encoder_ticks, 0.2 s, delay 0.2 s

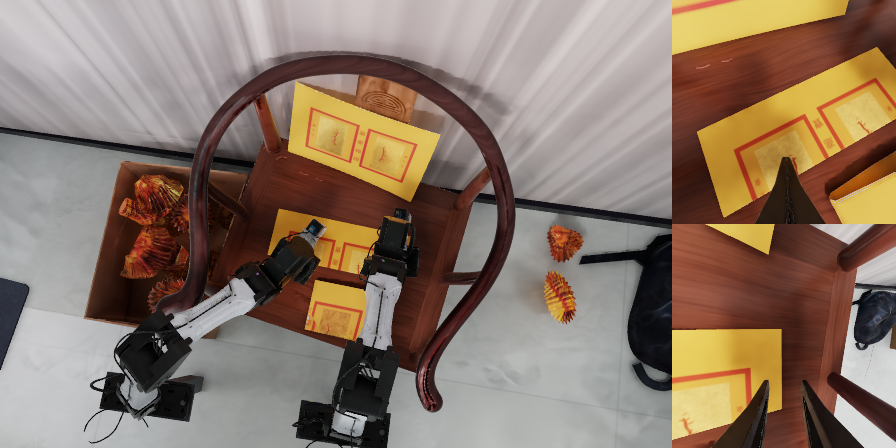R joints -6 108 69 -31 16 -8, 406 -319 50, 30 -31 -90, -7 -95 30, 35. L joints -42 117 75 -12 -6 -9, 389 -92 52, 52 -30 -80, -51 -86 0, 0. Camera 175 -186 1374, 21 3 -98, 14 -99 0
1981,3280,2838,1694,2230,1957,35,1572,3375,2903,1906,1974,1940,0

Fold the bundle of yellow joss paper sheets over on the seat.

1980,3289,2813,1732,2235,1953,34,1569,3388,2887,1937,1972,1938,0
